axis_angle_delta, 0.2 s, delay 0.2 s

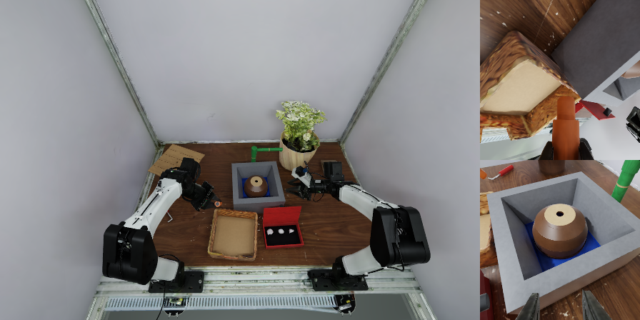R 338 -158 148, 33 82 -47, 93 -37 0, 40. L 254 158 165, 5 -61 -79, 67 -56 48, 21. Camera -121 62 873, 65 0 -76, -1 -100 -1

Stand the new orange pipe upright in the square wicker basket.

right position: 0.0 0.0 0.0; rotation: 0.27 -0.71 0.65 0.1; gripper: 4.0
left position: 4.9 4.1 -2.6; rotation: -0.16 0.63 0.76 43.1; gripper: 0.8
